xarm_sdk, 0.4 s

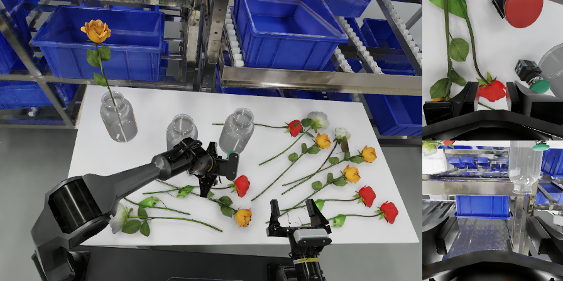R 182 -280 198, 99 9 -10, -10 99 -2, 86. L 281 -78 107, 15 -37 -92, 98 -9 20, 33. Camera -2 15 845, 48 -9 -88, 5 -99 13
right.set_servo_cartesian([181.9, -279.9, 198.0, -168.5, 83.9, -163.0])
right.set_gripper_position(850)
left.set_servo_cartesian([280.7, -77.9, 107.0, 167.8, 20.5, 80.2])
left.set_gripper_position(325)

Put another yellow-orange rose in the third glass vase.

left.set_servo_cartesian([226.1, -74.6, 62.7, 179.7, 12.9, 72.6])
left.set_gripper_position(339)
